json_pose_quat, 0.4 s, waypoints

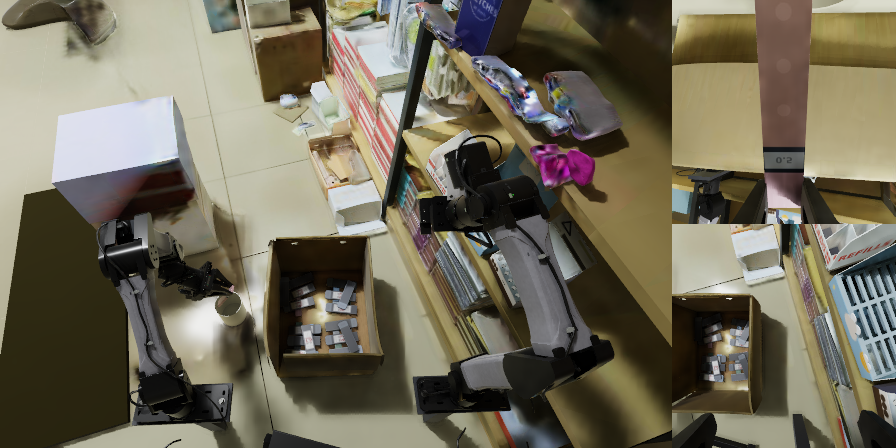R 282 -258 169, 48 0 -88, 0 -100 0, 92. L 324 274 -246, -7 -79 -61, 100 -6 -4, 21. Camera -161 -7 837, 55 -3 -84, -4 -100 1
{"right": {"position": [0.282, -0.258, 0.169], "rotation": [0.001, 0.969, 0.002, 0.245], "gripper": 0.092}, "left": {"position": [0.324, 0.274, -0.246], "rotation": [0.288, 0.646, 0.623, -0.334], "gripper": 0.021}}

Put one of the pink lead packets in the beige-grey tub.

{"left": {"position": [0.337, 0.268, -0.226], "rotation": [0.332, 0.622, 0.621, -0.342], "gripper": 0.011}}
